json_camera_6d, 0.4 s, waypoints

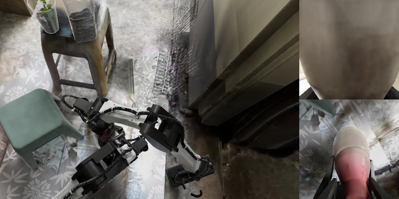R -207 123 942, -14 36 92, 65 -67 36, 49. L -210 149 997, -66 -57 49, -75 55 -38, 83. Camera 1244, 16 -37 -91
{"right": {"position": [-0.207, 0.123, 0.942], "rotation": [-0.750, -0.647, 0.139, 0.647, -0.673, 0.357], "gripper": 0.049}, "left": {"position": [-0.210, 0.149, 0.997], "rotation": [0.054, 0.617, 0.785, -0.747, 0.547, -0.378], "gripper": 0.083}}

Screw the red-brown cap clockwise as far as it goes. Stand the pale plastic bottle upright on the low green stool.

{"right": {"position": [-0.206, 0.123, 0.943], "rotation": [-0.466, -0.844, 0.265, 0.873, -0.390, 0.293], "gripper": 0.007}, "left": {"position": [-0.208, 0.143, 0.986], "rotation": [0.051, 0.610, 0.791, -0.746, 0.550, -0.376], "gripper": 0.041}}
